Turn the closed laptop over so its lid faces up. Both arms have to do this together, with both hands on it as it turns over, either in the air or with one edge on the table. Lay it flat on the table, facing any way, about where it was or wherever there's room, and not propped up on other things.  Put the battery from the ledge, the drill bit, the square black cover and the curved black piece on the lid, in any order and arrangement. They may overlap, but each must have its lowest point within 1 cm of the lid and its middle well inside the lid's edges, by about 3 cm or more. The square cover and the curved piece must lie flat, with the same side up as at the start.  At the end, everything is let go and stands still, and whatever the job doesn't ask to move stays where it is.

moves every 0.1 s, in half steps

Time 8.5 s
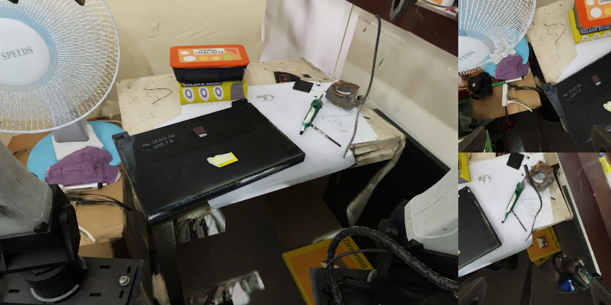C542 R569538370501589546600500498094 L435529370505588548600497496094

R489506508505484497500 L503514507501492490500
R479510519511470494500 L506528513501486478500
R470514528516456490500 L509538520505480468500
R461506533524448489500 L512532526509476463500
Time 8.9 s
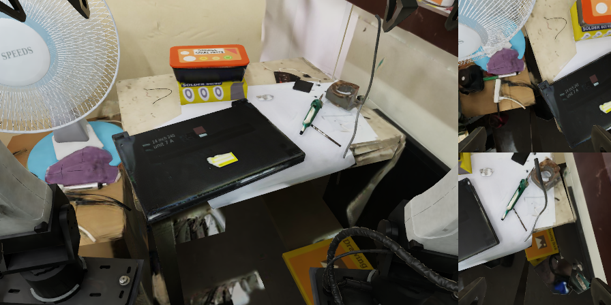C542 R567543372498589546600497509094 L434537371509589544599489504094

R455502532528444488500 L514532526512474461500
R453506532530442488500 L515530522512474461500
R453512532528440488500 L513530520512474461494
R455516532528438488500 L511532520512474461494
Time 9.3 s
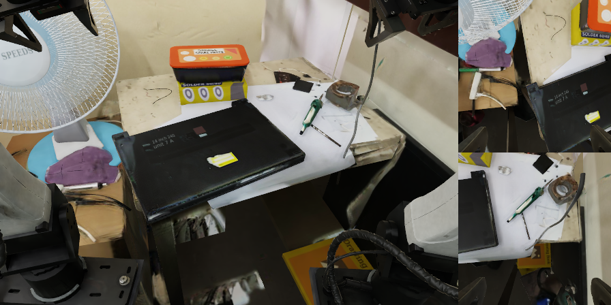C542 R560548373490586550594491533094 L434547372517588544594472518091

R457518534528438488500 L513532522512474461491
R457518534530438488500 L513530522512474459494
R455518534532438488493 L513528522512474461490
R455520532532438488493 L513530522512474461493
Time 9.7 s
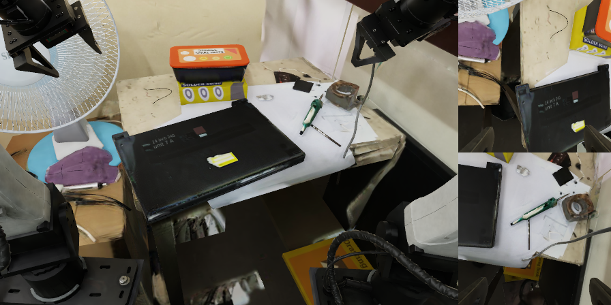C542 R555556375481583552581484556089 L433557373526585545585457532079

R455520532532438488493 L513530520512476461490
R455520532534438489500 L511532520512476461494
R455522530534438489500 L509530520512474461492
R455526530532436488500 L509528520512474461495
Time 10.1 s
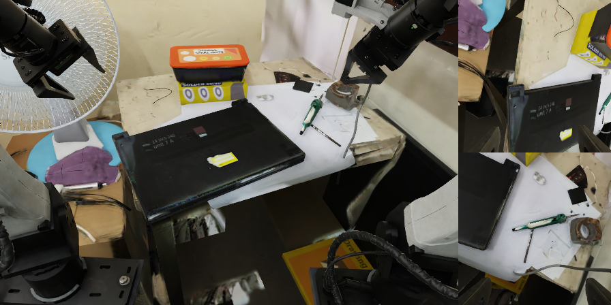C542 R550564376472580553563473573084 L433568373534581548571445544068

R458530528532436488500 L509526520512476459494
R457536530532436490500 L509526522512476459500
R456544526530438490494 L509528520512476459500
R456546524528438490494 L509532520510476461500
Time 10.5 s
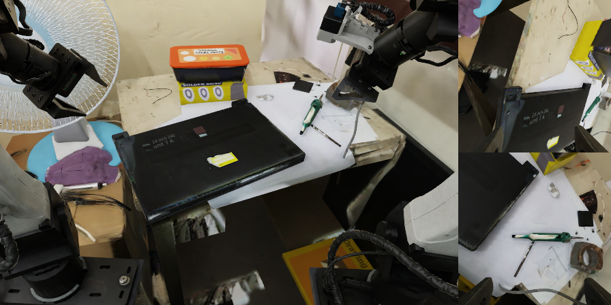C542 R546573377462577552539462584080 L433577372540575553553434553064

R456544524530438490500 L508538513508476461500
R456544522530438490500 L506542511504476460500
R457552518529438492500 L505546507502476458500
R456556514529438492500 L506546503502478460500
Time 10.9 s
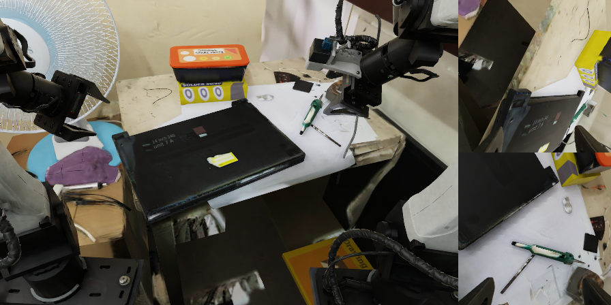C542 R543583378454575548514453587079 L433588370545569556533428561064

R456558510527440494500 L506538501501478462500
R457552506523446495500 L506530503503482466500
R461542505521452497500 L505520505504484470500
R467524503516464500500 L505506507507490479500
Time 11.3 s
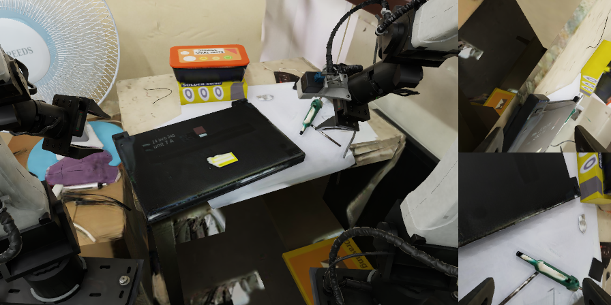C542 R540593378448574542492446584079 L433597368548565559516427566064

R470520500514470502500 L505496509508496485500
R472520496512474504500 L503488510508500489500
R473524492507474505500 L503488508507500491500
R473524492505476507500 L503490505505500493500
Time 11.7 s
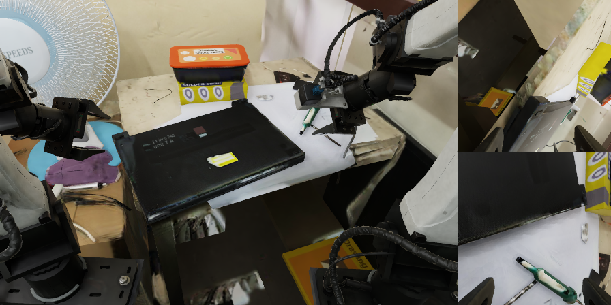C542 R539597378445573541482442580079 L433597369549562561513426566064

R473518492505478507500 L503490505505500493500
R473516492505480507500 L504492503503502494500
R473516490503480507500 L504494501
R475518490501482506500
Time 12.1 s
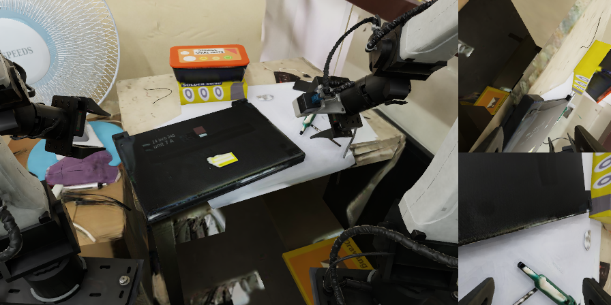C542 R538600378443573539476440577079 L434596369551560562511424564064

R477514489501484506500
R479506489501488508500
R479502489499490508500
R480502487499492510500
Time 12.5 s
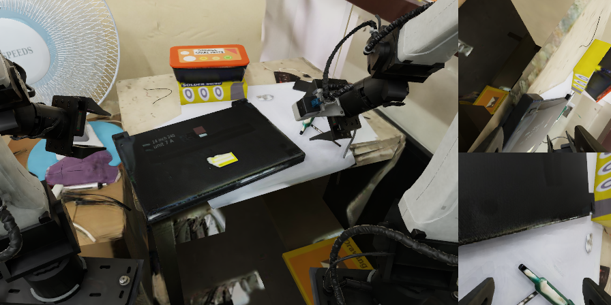C542 R538601378443573538474440575079 L434596369551560562511424564064

R480502487497492510500
R480504487497492510500
R483502490497494508500
R489504490497496506500
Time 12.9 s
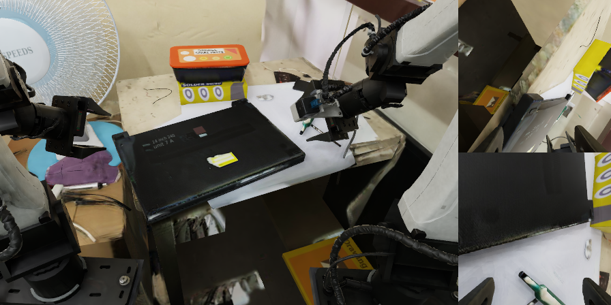C542 R536601377440571537474439575079 L434596369551560562511424564064

R495502493
R497502495
hold
hold
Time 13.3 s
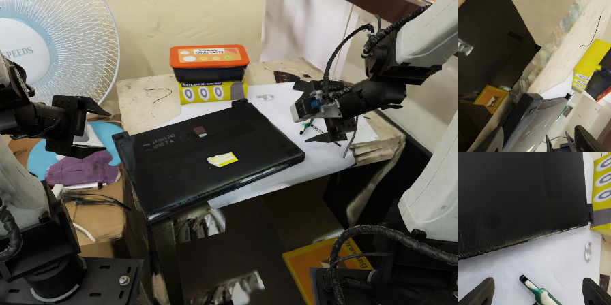C542 R535601376438570536474439574079 L434596369551560561511424564064

hold
hold
R491512493 L509510507
R482520487 L518518513
R478520487 L524520516
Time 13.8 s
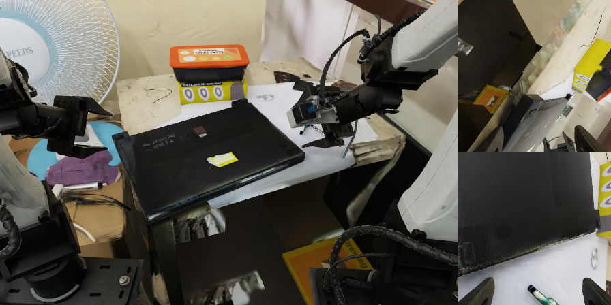C542 R533603373437571533472440575079 L435596370552560561511424564064

R480510495 L526520516
R490498503506506499500 L518520515500494502500
R489494494504506499500 L512518516500492502500
R490492484 L505516521500494502500
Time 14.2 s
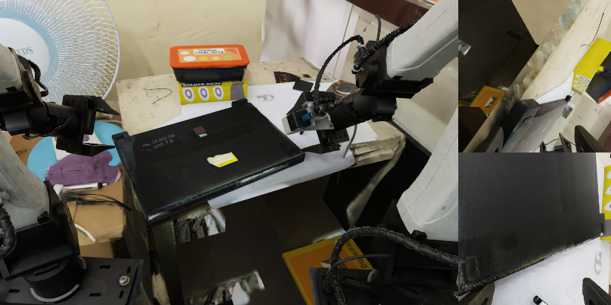C542 R532605373439570536472438574079 L437597372552560561511424565064

R490490474 L508514527
R500500500500500500500 L500500500500500500500
R500500500500500500500 L500500500500500500500
L502494488
